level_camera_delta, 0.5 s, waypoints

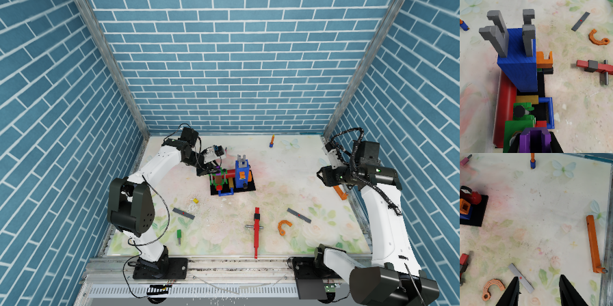R 354 601 399, -14 80 59, 97 0 24, 37. L -59 670 470, 71 70 9, 13 1 -99, 24. Camera 861, 0 77 64, 100 1 0

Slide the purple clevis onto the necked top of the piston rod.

R500500500 L497501507500499500476
